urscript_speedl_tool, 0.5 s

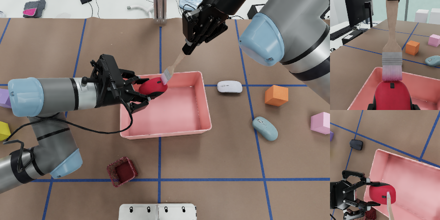R 61 344 290, -43 88 -22, 81 48 34, 6. L -43 475 245, 76 54 35, 42 1 -91, 56. Camera 684, 1 94 34, 100 -1 0

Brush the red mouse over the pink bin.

speedl(in_tool([-0.002, -0.043, -0.013, 0.00, 0.00, 0.00]), a=5) # right
rq_move(254) # right
speedl(in_tool([-0.001, 0.000, 0.000, 0.00, 0.00, 0.00]), a=5) # left
rq_move(207) # left
